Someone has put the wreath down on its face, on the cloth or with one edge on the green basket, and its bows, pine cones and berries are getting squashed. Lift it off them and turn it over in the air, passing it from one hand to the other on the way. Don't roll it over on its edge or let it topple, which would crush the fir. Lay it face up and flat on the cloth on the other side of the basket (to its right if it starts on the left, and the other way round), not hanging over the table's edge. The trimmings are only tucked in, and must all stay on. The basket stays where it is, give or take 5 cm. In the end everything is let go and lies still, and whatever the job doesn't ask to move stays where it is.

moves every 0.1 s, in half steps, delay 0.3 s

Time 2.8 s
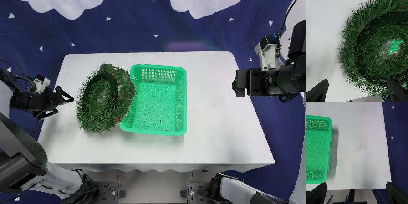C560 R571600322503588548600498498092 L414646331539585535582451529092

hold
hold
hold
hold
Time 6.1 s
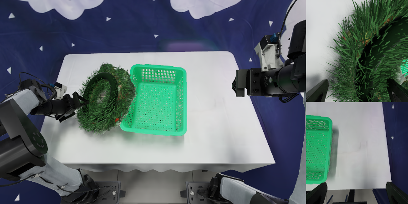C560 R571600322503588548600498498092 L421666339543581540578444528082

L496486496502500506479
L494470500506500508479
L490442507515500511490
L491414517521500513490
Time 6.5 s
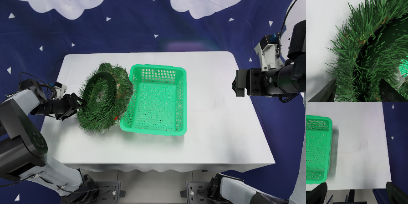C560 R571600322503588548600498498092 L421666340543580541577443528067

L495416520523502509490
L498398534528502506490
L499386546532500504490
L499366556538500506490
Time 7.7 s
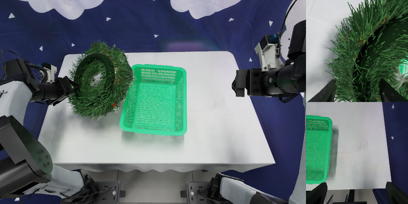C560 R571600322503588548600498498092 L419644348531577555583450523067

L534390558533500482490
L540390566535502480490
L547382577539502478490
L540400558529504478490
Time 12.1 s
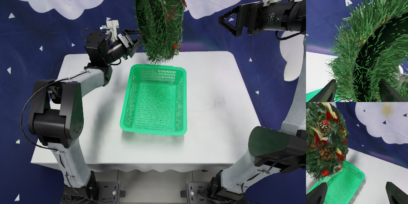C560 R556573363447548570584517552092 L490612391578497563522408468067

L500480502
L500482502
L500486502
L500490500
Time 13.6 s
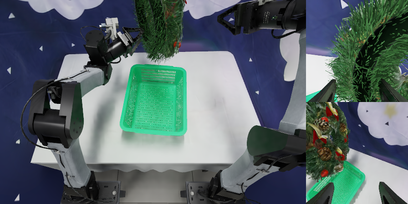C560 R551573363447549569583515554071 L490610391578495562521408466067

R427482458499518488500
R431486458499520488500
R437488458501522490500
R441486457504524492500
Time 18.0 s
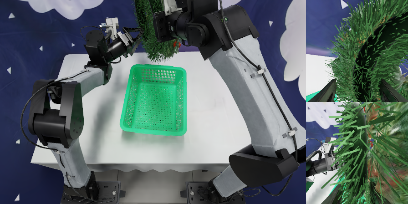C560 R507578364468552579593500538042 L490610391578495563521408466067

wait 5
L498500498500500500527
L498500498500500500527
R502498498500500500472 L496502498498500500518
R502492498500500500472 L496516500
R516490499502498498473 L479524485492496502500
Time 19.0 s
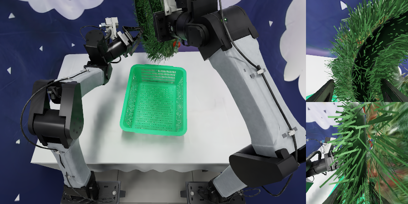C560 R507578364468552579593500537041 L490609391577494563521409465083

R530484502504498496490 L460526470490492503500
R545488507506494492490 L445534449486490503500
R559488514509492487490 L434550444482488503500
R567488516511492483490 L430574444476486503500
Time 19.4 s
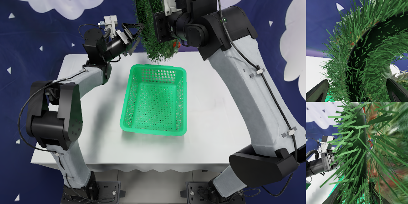C560 R508578364468552579593501537041 L489606390577493563521409464092

R545484507511492485490 L452582467476490501500
R549484509515488483490 L473576486480494501500
R559490512519486479490 L488572499482498501500
R579496519520486473490 L490572501482498501500
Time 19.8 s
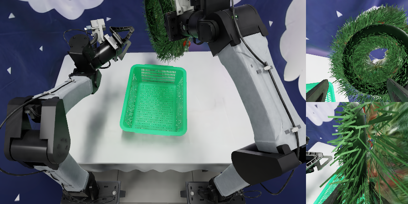C560 R516580367470554579593497537041 L480603380573493568523409466092

R585502519520486469490 L490568503482498503500
R581506517520482467490 L490570503482498503500
R577508513520480465490 L492558502486498503500
R548496503516482473490 L494544504490500503500
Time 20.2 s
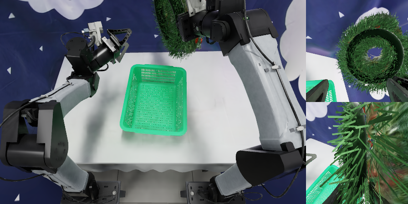C560 R527583372472552581591487540041 L479604379572494569523408468092

R548496501518482473490 L496534506492500502500
R554498503520482473490 L498526506
R570506504522482469490 L502516502
R554502499517488475490 L502508500
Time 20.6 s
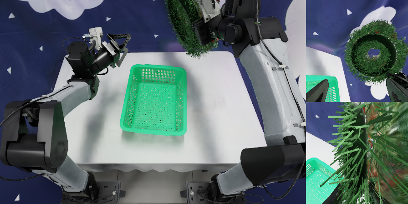C560 R539588375476552582586472543041 L478609378572498570524407473092

R550506497514486473490
R552506495518484471490
R566508496520482467490
R574516492520484465490
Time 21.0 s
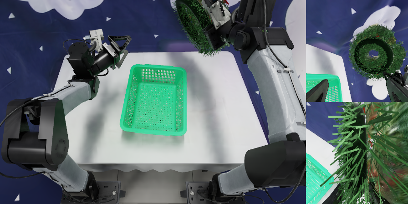C560 R549592377478550584581461544041 L478611379572499570525407474092

R572522490520484463490
R563524488518482463490
R561526484518482463490
R561524480518482461490
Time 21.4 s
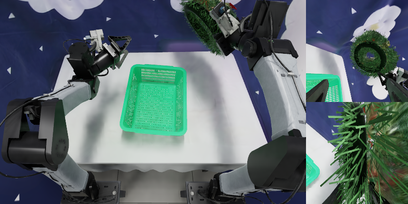C560 R561599378481547586572447544041 L478612379572500570525407474092

R559526478518482461490
R557528475518484461490
R552530473516484461490
R550534471514484461490
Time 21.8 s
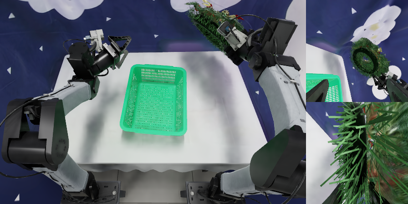C560 R573608377485545588560433544041 L478612379572500570525407474092

R546536469516484461490
R542538465516484461490
R540544464514484461490
R523522475510486471490
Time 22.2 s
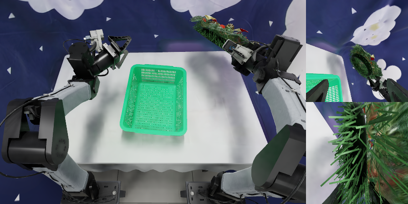C560 R582616374489543590547423543041 L478612379572500570525407474092

R518524473508486471490
R516532469512486469490
R522550461512488467490
R516536469507490476490
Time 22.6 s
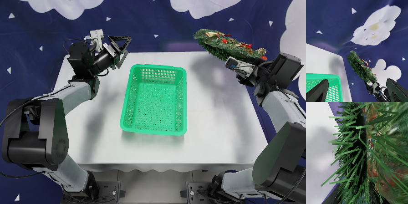C560 R590626369493540591533415540041 L478612379572500570525407474092

R506540472505490478490
R498544472509490475490
R498566464506490474490
R498556470499492482490
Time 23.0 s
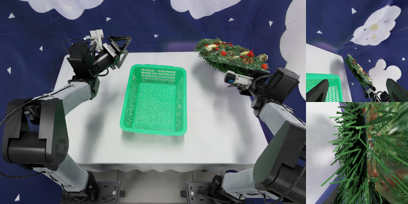C560 R593634363495537593519409537041 L478612379572500570525407474092

R488562475497492486490
R477566477499492486490
R468584474497494488490
R460596472494496492490
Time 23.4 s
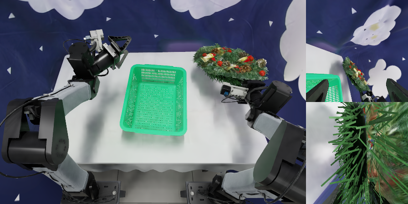C560 R592641358497533594507406533041 L478612379572500570525407474092

R453594479492496494490
R455580483492498496490
R473574488490498499490
R491566489488500499490
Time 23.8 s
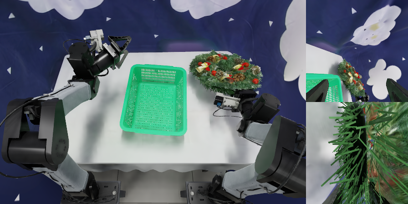C560 R588651354498531595501405531041 L478612379572500570525407474092

R497568488486500499490
R497574484484500501490
R495572482482502501490
R495576480478502503520
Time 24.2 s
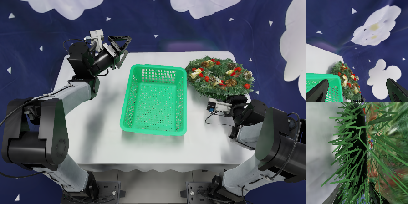C560 R583658353497530595499405530041 L478612379572500570525407474092

R495580480476502503520
R493582480476500503514
R493566484482500501500
R495556488486500501500
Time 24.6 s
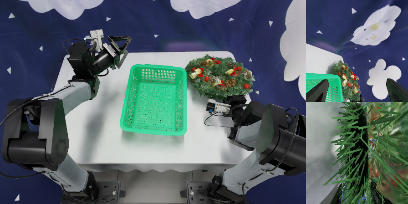C560 R584660353497530595498405530052 L478612379572500570525407474092

R495556488484500501500
R493550488486500501500
R493542490488498501500
R493538490488498501500
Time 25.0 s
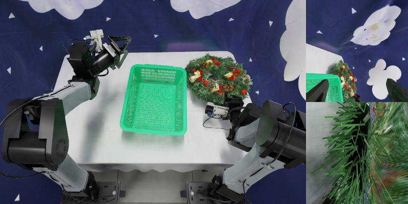C560 R584665352498534594499406534059 L478612379572500570525407474092

R493536490488498501500
R493534490488498501500
R493534490488498501500
R494530492490500501500
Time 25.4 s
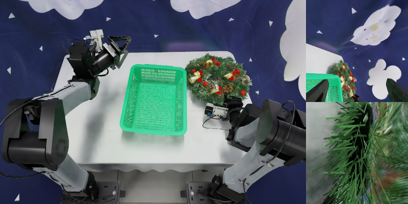C560 R584667351498535594499406535059 L478612379572500570525407474092

R496520496
R498512496
R500506498
hold
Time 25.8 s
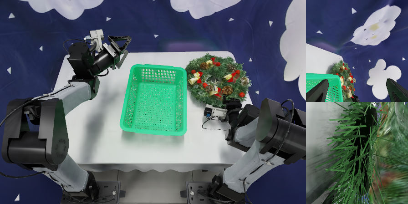C560 R583671351497539592499408539059 L478612379572500570525407474092

hold
R499502486
R500502474
R501496458502500500505
R503492444502498502505
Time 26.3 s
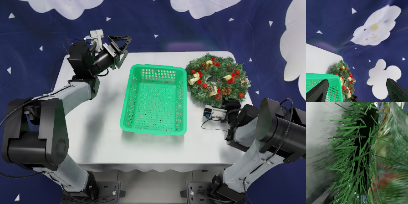C560 R583672350498540592499408540059 L478612379572500570525407474092

R504480434500498502510
R504468434500498502508
R503436450496498500523
R504408466494496498519
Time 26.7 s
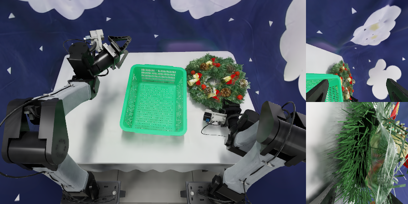C560 R582671344498540592499408540065 L478612379572500570525407474092

R507368490494496492512
R517340515493496488500
R524360531507498484500
R526362536505500484500
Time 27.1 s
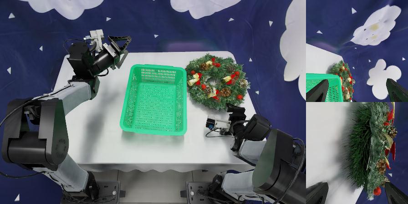C560 R581668334495550587504413550089 L478612379572500570525407474092

R512378527487502491500
R512390529495500488500
R518408529511502485500
R513456511509502491500
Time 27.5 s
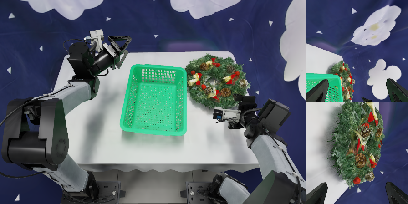C560 R581650334493560579503421561091 L478612379572500570525407474092

R506474506506502494500
R506472506506500496500
R504472506508500496500
R504472506508500496500
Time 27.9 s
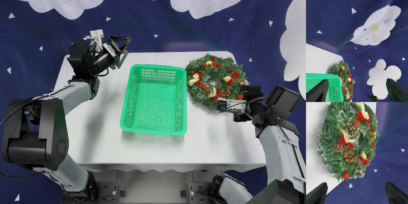C560 R583641337496562579500421562091 L478612379572500570525407474092

R504478506506500498500
R504484506
R502492502
hold
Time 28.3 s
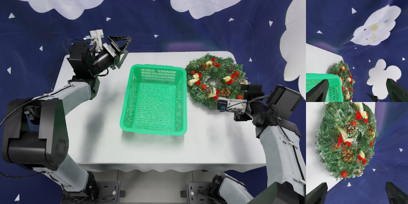C560 R583639338497561579499421561091 L478612379572500570525407474092

hold
hold
hold
hold
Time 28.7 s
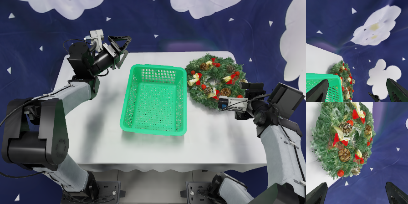C560 R583637338497559580499420559091 L478612379572500570525407474092

hold
hold
hold
hold
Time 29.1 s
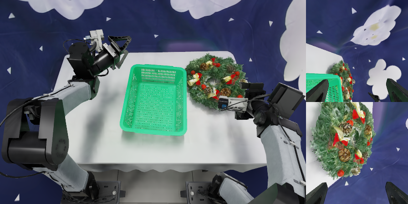C560 R583637338497559580499420559091 L478612379572500570525407474092

hold
hold
hold
hold
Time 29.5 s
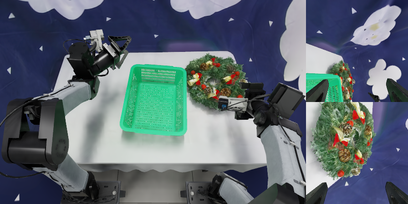C560 R583637338497559580499420559091 L478612379572500570525407474092

done
